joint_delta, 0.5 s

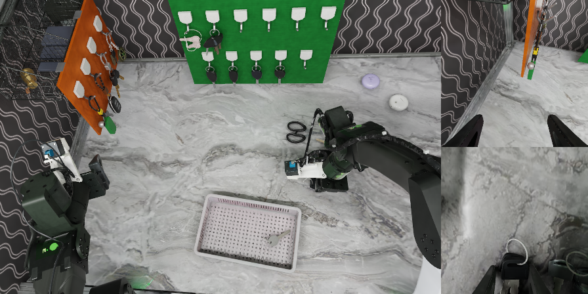R joints 22 113 72 -44 -14 -70, 324 -135 14, -3 25 -97, 100 3 -2, 32. L joints 20 42 32 -16 4 1, 279 399 217, 86 28 -44, 31 -95 0, 67. Camera -3 -1 868, 44 13 -89, 7 -99 -11

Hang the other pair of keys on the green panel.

R500500500500500500491 L500500500500500500499
